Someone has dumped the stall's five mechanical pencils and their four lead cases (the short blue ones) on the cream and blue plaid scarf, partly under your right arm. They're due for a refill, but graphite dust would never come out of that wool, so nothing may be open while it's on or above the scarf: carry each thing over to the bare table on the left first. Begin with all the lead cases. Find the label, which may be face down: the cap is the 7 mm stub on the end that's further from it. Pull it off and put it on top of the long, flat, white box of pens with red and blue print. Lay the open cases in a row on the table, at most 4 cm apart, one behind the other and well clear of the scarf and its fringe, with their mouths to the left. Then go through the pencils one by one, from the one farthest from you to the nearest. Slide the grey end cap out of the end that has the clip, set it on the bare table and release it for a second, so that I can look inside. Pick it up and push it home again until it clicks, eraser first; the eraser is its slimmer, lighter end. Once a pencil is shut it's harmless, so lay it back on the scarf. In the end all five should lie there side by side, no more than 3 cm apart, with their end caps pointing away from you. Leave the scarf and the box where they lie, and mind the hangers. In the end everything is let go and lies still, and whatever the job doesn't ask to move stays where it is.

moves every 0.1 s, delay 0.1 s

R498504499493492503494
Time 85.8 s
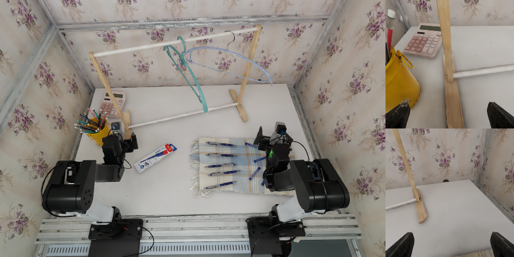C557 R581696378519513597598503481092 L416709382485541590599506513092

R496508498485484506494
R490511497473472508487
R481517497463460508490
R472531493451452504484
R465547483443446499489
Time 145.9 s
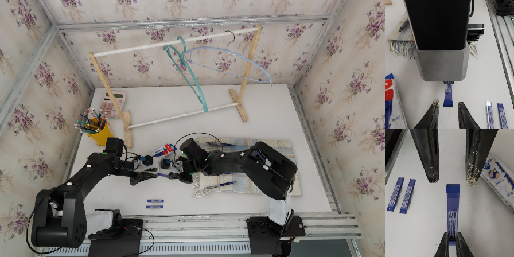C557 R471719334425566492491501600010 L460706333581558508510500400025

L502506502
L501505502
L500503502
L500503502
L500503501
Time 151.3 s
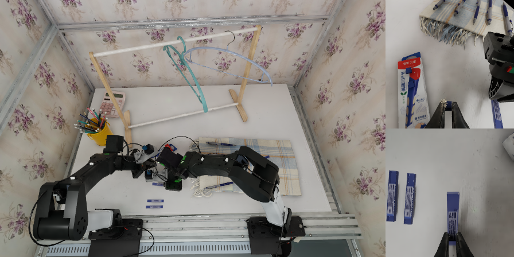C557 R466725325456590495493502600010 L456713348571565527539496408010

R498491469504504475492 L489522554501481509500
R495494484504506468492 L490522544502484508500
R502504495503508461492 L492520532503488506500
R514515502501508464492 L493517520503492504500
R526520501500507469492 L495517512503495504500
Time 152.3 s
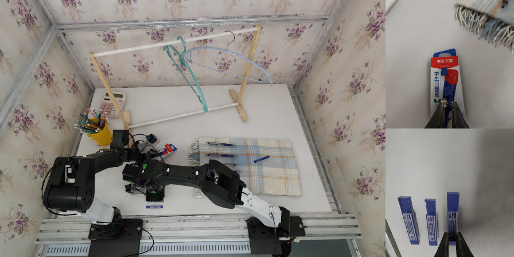C557 R459728318496600500498500600010 L454720362562568538552499415010

R507500498500501496492 L496511498499498503500
R507500498500501496492 L497510498499498502500
R507500498500500496492 L498507498
R506500498500500497492 L499503500
R503499499
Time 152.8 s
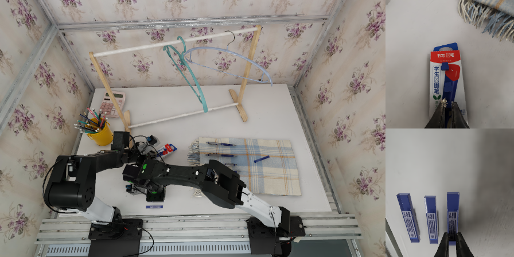C557 R461728318499600500498500600010 L453723362560570539554500416010

hold
hold
hold
hold
hold
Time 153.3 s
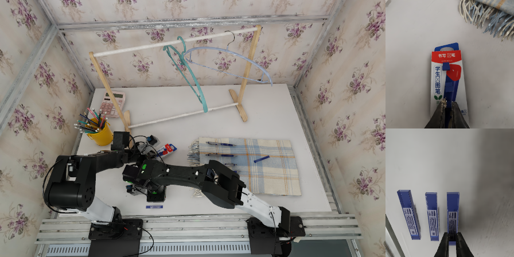C557 R461728317500600500498500600010 L453723362560570539554500416010

R501503500
R503506500
R503506500
R503505500
R501502501500500501514 L500500499500500500514
R500501501501500501509 L500500499500500500510
R500501501501500501506 L500500499500500500506
hold
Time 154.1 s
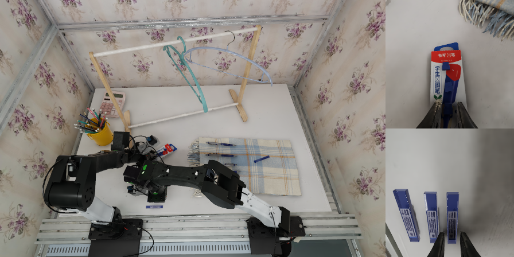C557 R462729317501600500498500600018 L453723362560570539554500416020

hold
hold
hold
R505484502 L498492499
R510469505 L496484497
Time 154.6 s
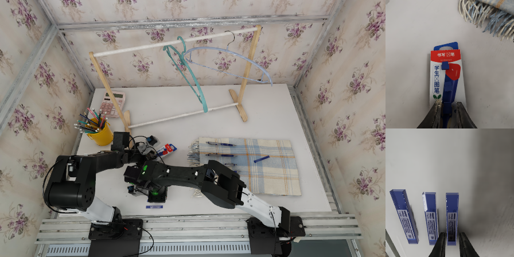C557 R462729317500600500498500600018 L453723362560570539554500416020

R534463514500498500500 L494477493500502500500
R556459523500497501500 L494471492502504499500
R576463531500495501500 L497472485502508497500
R576468536501493504500 L503474478503513496500
R572476535501491505500 L508476471503517494500
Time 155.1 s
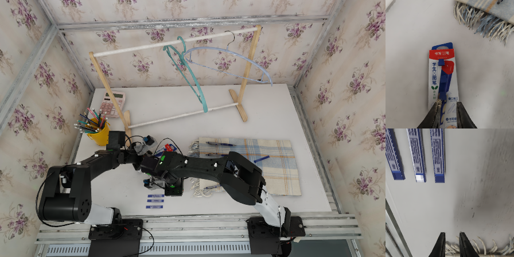C557 R487719324504600499499501600018 L451717357562570536551499414020

R570481533501488505500 L510477468503519493500
R570486533501487504500 L510478465503520493504
R572488533501486504500 L511478463503520492500
R573491532501485503505 L511478463503521492505
R574494531501484503505 L511478463503521491500
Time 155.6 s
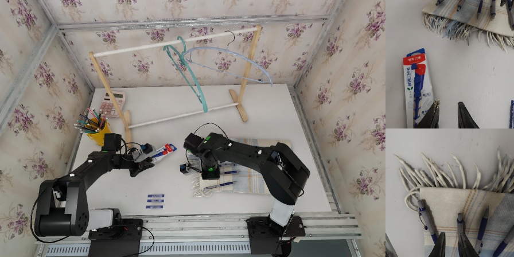C557 R520716337502600499493501600019 L454711344572566523531499405025

R575497531501483503506 L511477463502520491500
R575499530501482502500 L511475464503520491500
R575499530501480502500 L508478475503514492500
R575499529501479502500 L505482485503509493500
R575500529501479501506 L503486494502505495500
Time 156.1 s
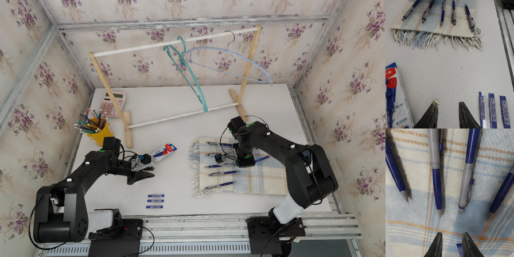C557 R553717349501600499484502599025 L456708333579561508512498401026

R574500528501479501506 L503487498502503496500
R562501524500480501505 L502487500502502496500
R551501522499482501500 L502488501502501496500
R528498516500485501500 L502490501501500497500
R511497509500488501500 L501493500
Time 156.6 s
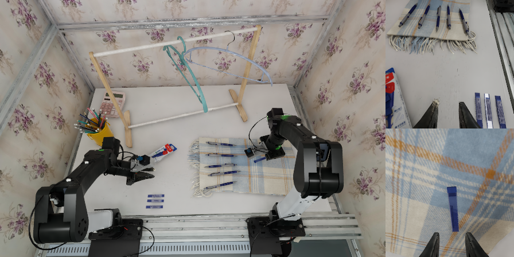C557 R579719358500600499472501596032 L457705333581559507510499400026

R501496504500492501500 L501496500
R500497502499495501500
R500497502499496501500
R500497502499497501500
R500497502
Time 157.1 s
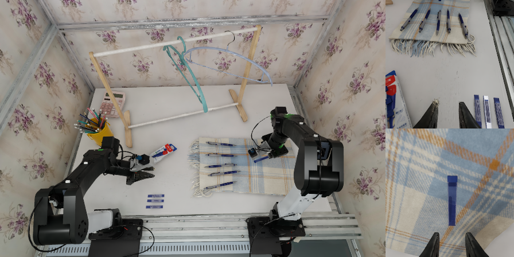C557 R580718359500600501465500594032 L457704333581558507510499400026

hold
R500500497
R499501496
R499500497
hold
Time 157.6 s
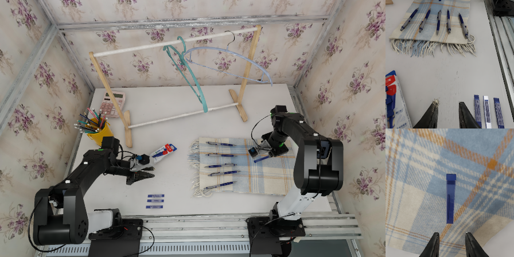C557 R580718359500600499464501593032 L457704333581558508510499400026

hold
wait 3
R500503500
R500506499
R501508498500502500500
R501511497
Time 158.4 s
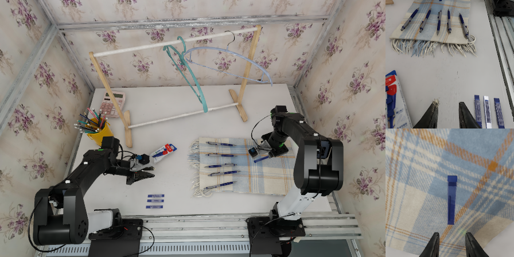C557 R579718359500600499464501593032 L457704333581558508510499401026

R501513496
R501513496
R501513498
R501513500
R500512501
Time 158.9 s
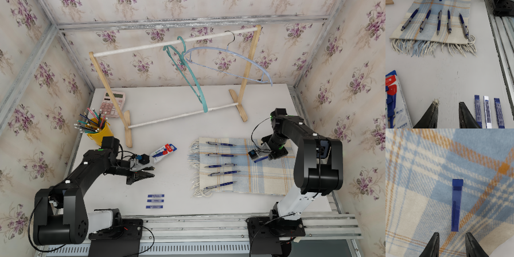C557 R580721357499600498465502594032 L457704333581558508510499401026

R500512501
R500513500
R500512500
R500512499
R500512500
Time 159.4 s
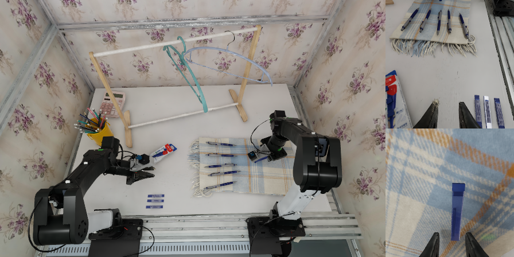C557 R580724357499600498465502594032 L457704333581558508510499401026

R500512500
R500512500
R500512499
R500514499
R500500500500500500500
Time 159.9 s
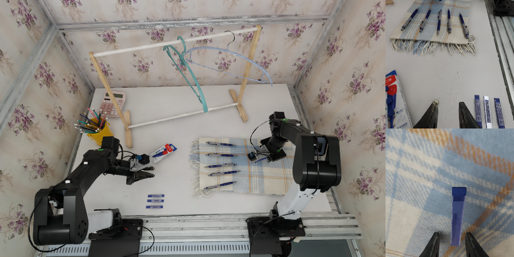C557 R580726358499600499465501594032 L457704333581558508510499401026

R500500500
hold
hold
hold
R500501500500500500468
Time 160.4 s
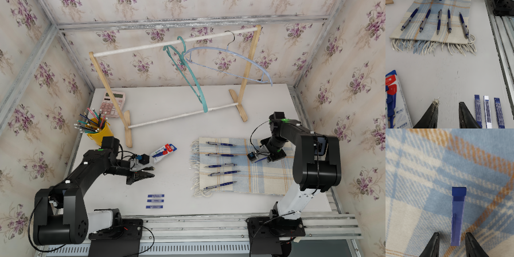C557 R580726358499600498465501594032 L457704333581558508510499401026

R500501500500500500468
R501501498499500500488
R500501498499500500492
R500501498500500500492
R500501498500500499492
R499491498
R497481498
R497471497
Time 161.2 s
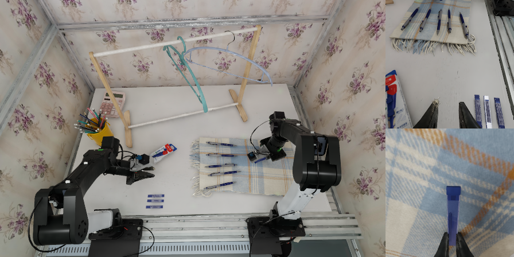C557 R580726357499600497465502594010 L457704333581558508510499401026

R496463500
R496468502
R496478501
R482487497500502503492
R467488496499503506492
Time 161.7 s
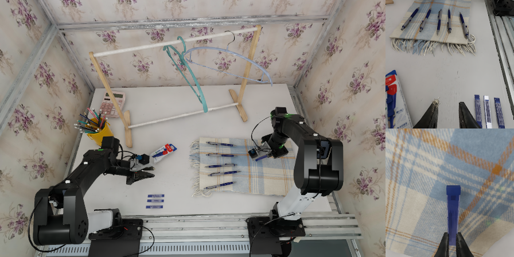C557 R579719356499600496465503594010 L457704333581558508510499401026

R443486495498505511492
R426484494498507516492
R416483492497509519492
R412482491496511521492
R411482491496512522492
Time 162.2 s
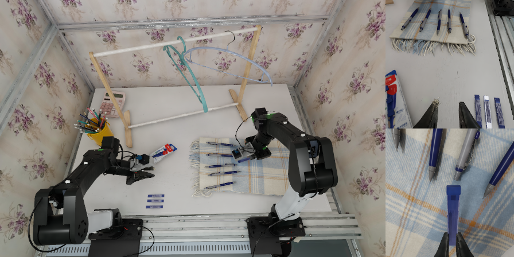C557 R553717353484598490466504594010 L457704333581558508510499401026

R410483491496513523492
R409486491496513523492
R407489491497513524492
R407493489497513525492
R407498486496513525492
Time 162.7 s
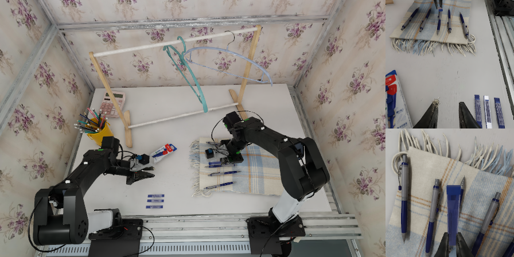C557 R520714346461591488474502597010 L457704333581558508510499401026

R408502484495513525492
R407503485496512526492
R406502487497512527492
R406499488498511528492
R415494493500510527492
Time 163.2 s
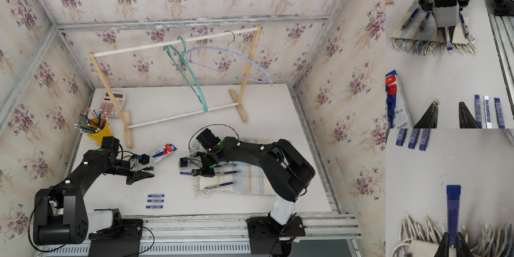C557 R490722335442580486483505598010 L457704333581558508510499401026

R425489496501509525492
R448484503502508520492 L502502500
R465481506502506515492 L504503501
R479482508503504511492 L505505501
R485486506503503509492 L506507500
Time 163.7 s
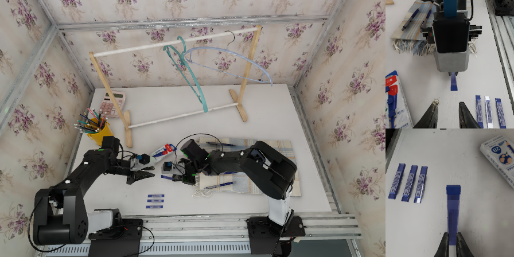C557 R474722333429570490490504599010 L458704334581558508510500400026

R488488505503501507492 L506508499
R489489504503501507492 L506509498
R490490503503500506492 L504508499
R492492501502500504492 L502506499
R495495500502500503492 L501505498
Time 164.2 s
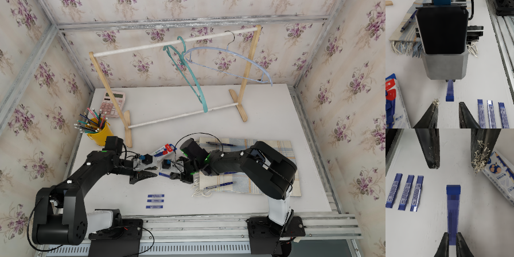C557 R471720334426567492491502600010 L460705334581558509510501400026

R498497500 L501505497
L501505496
L500505496
L500504497
L500502499
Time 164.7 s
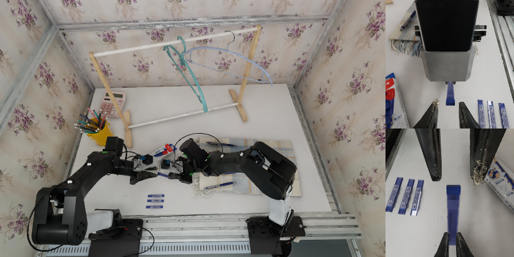C557 R471720334425565493491501600010 L460706334581558508510500401026

hold
hold
hold
L502503499
L505504499
L504503500
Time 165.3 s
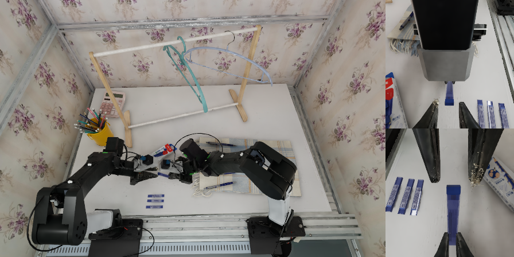C557 R471720334425566493491501600010 L460707333581558508510499401026

L502501502
L500499503
L500499502
L500500501501500500495
L500500501501500500495
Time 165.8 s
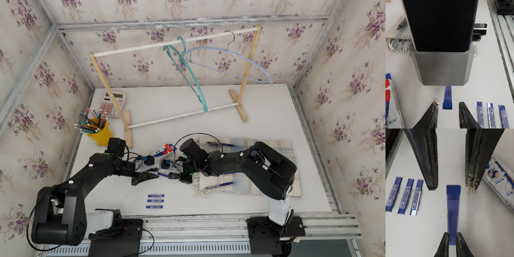C557 R471720334425566493492501600010 L461708333581558508510499401025

L500500501501500500493
L500499500500500500493
L500499500500500500493
L500500500500500500493
L500500500500500500494
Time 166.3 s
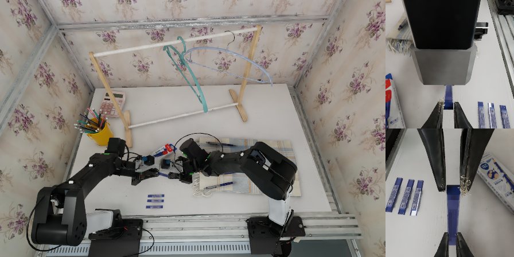C557 R471719334425565493492500600010 L461708333581558508510500401012

L500500500500500500495
L500500500500500500495
L500500500500500500495
L500500500500500500495
L498497500500500500506
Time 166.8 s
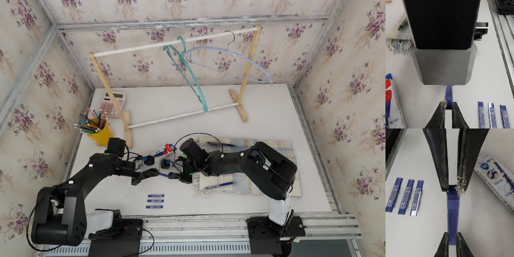C557 R471719334425565493492500600010 L461708333581558508510500401010

L495495499
L493492499
L492490499
L494491499
L497493500
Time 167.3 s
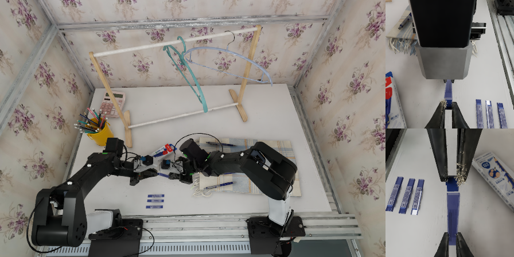C557 R471720334425566493491501600010 L459706333581558508511498401010

L499494501
L499494503
L499494504
L499494505
L499495504
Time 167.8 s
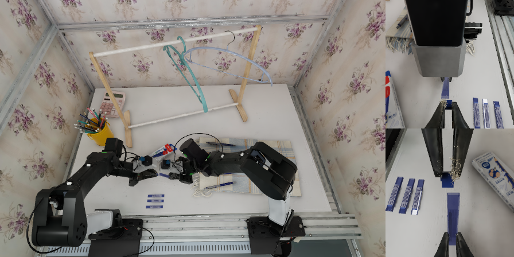C557 R471720334425566493491501600010 L459706332581558507510498401010

L499496503
L500498501
hold
hold
hold
